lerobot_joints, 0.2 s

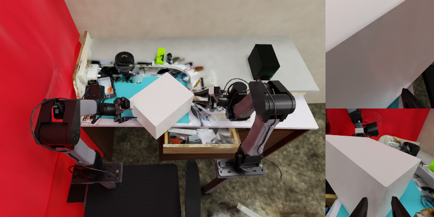R joints 1 107 26 75 -80 -20, 290 -132 121, 15 99 -1, 96 -14 22, 33. L joints -3 90 34 -8 61 79, 266 156 61, 16 -87 -46, -96 -4 -27, 63. Camera -191 45 861, 50 -3 -86, -4 -100 1
{"right_j1.pos": 1.3, "right_j2.pos": 106.9, "right_j3.pos": 25.7, "right_j4.pos": 74.6, "right_j5.pos": -80.3, "right_j6.pos": -20.4, "right_grip.pos": 36, "left_j1.pos": -3.0, "left_j2.pos": 90.0, "left_j3.pos": 34.2, "left_j4.pos": -8.4, "left_j5.pos": 60.7, "left_j6.pos": 79.4, "left_grip.pos": 69}

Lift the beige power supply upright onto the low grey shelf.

{"right_j1.pos": 3.3, "right_j2.pos": 105.6, "right_j3.pos": 25.8, "right_j4.pos": 74.3, "right_j5.pos": -77.6, "right_j6.pos": -19.4, "right_grip.pos": 35, "left_j1.pos": -4.3, "left_j2.pos": 90.7, "left_j3.pos": 34.3, "left_j4.pos": -6.6, "left_j5.pos": 60.4, "left_j6.pos": 76.4, "left_grip.pos": 69}
